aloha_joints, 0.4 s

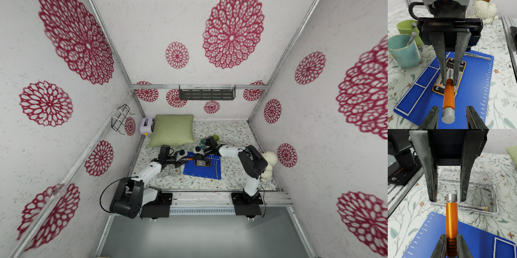R joints 36 109 61 -3 -60 -44, 251 55 115, -24 88 -40, 97 25 -2, 13. L joints -13 71 28 -4 54 38, 233 109 129, 22 -88 -42, -97 -25 1, 34. Camera -127 64 887, 66 -1 -75, -1 -100 1
[-0.233, 1.241, 0.491, -0.069, 0.937, 0.670, 0.36, 0.623, 1.898, 1.061, -0.044, -1.049, -0.768, 0.14]

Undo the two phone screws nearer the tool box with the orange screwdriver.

[-0.272, 1.283, 0.477, 0.036, 0.902, 0.610, 0.36, 0.623, 1.898, 1.061, -0.044, -1.049, -0.768, 0.00]
